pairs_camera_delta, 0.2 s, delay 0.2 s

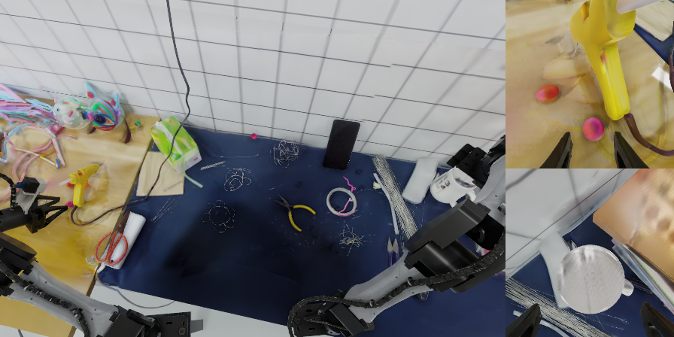R 568 17 732, 33 15 93, 66 67 -34, 93. L -571 106 832, 54 -21 82, 77 53 -37, 41. Camera 819, 0 -46 -89

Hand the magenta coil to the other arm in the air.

R: position x=+13 y=-5 z=+17 rotation rx=+1.1 ry=+1.1 rz=-1.1 | L: position x=+5 y=+1 z=+11 rotation rx=-0.6 ry=+0.8 rz=+3.5 grip=-1
